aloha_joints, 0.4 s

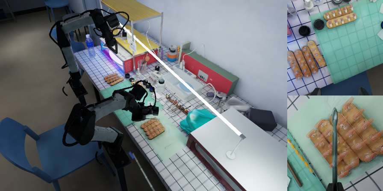R joints 19 55 36 -47 11 56, 216 -271 106, 44 -5 -90, -59 -77 -25, 4. L joints -16 89 102 -85 13 -2, 290 187 283, 22 -31 -93, -31 -92 23, 41. Camera -133 -806 907, 39 60 -70, 84 -55 -1
[-0.282, 1.551, 1.779, -1.487, 0.235, -0.029, 0.44, 0.323, 0.954, 0.623, -0.815, 0.192, 0.986, 0.04]

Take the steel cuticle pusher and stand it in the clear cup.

[-0.421, 1.704, 1.879, -1.486, 0.404, -0.075, 0.43, 0.674, 0.884, 0.594, -0.694, 0.349, 1.194, 0.00]
